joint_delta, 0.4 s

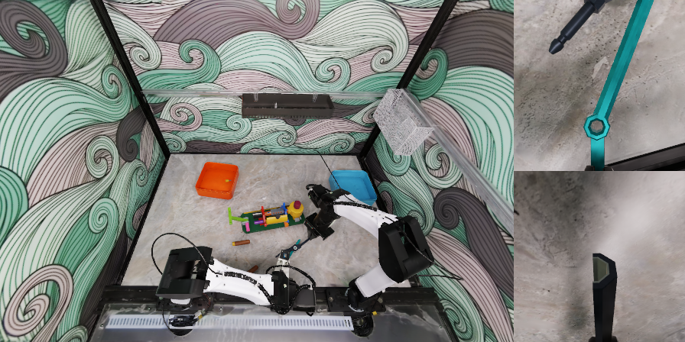R joints 23 92 58 -60 -15 76, 214 -170 63, -15 21 -97, -81 -58 0, 7. L joints -93 102 65 -48 -28 -78, 55 -28 59, 47 -12 -87, -25 -97 -1, 7. Camera -135 54 887, 65 0 -76, 1 -100 1

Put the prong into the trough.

R500500500501499500498 L520508511521510527497
